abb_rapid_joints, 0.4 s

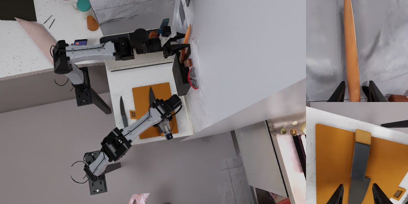R joints 28 127 105 -71 3 107, 372 -40 62, -1 -7 -100, -98 -19 3, 47. L joints -2 90 81 10 1 -1, 512 203 422, 100 -6 2, -6 -100 1, 39. Camera 302 -201 1382, 4 19 -98, 98 -20 0
T_ROB_R: MoveAbsJ [28.4,127.2,105.1,-70.6,3.1,106.8], vmax, fine, tool0;
T_ROB_R: g_MoveTo 47.1;
T_ROB_L: MoveAbsJ [-2.4,89.7,81.1,9.6,0.9,-1.3], vmax, fine, tool0;
T_ROB_L: g_MoveTo 39.0;

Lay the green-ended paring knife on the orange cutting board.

T_ROB_R: MoveAbsJ [28.6,125.3,105.7,-72.6,3.7,50.8], vmax, fine, tool0;
T_ROB_R: g_MoveTo 47.5;
T_ROB_L: MoveAbsJ [-1.9,89.9,82.7,9.8,0.7,-1.6], vmax, fine, tool0;
T_ROB_L: g_MoveTo 40.0;
